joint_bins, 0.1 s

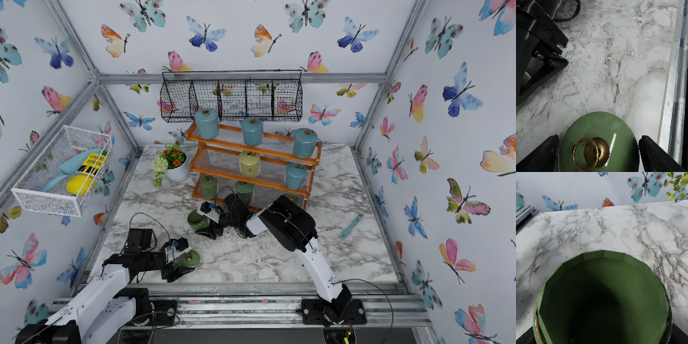R joints 46 133 69 39 -39 -13, 301 162 35, 4 95 -32, 100 -6 -5, 75. L joints -3 50 14 -29 44 56, 157 181 47, 27 -71 -65, -93 -36 1, 73. Camera -122 -59 872, 63 -1 -78, -1 -100 0

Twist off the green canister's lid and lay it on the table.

128 130 128 130 128 129 96 128 133 125 135 128 128 91
